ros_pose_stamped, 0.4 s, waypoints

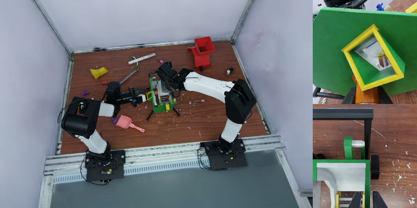R 325 -56 121, 50 3 -87, 5 -100 0, 13. L 292 69 116, 26 -95 -20, -74 -6 -67, 24. Camera -199 45 936, 46 -2 -89, -9 -100 -2
right_pose: {position: {x: 0.3250, y: -0.0557, z: 0.1214}, orientation: {x: -0.966, y: -0.022, z: -0.259, w: 0.008}}
right_gripper: {position: 0.0134}
left_pose: {position: {x: 0.2919, y: 0.0685, z: 0.1163}, orientation: {x: 0.401, y: -0.663, z: 0.608, w: 0.173}}
left_gripper: {position: 0.0244}

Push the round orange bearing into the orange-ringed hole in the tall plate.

right_pose: {position: {x: 0.3250, y: -0.0557, z: 0.1186}, orientation: {x: -0.966, y: -0.016, z: -0.256, w: 0.009}}
right_gripper: {position: 0.0000}
left_pose: {position: {x: 0.2905, y: 0.0656, z: 0.1198}, orientation: {x: 0.339, y: -0.682, z: 0.635, w: 0.126}}
left_gripper: {position: 0.0000}
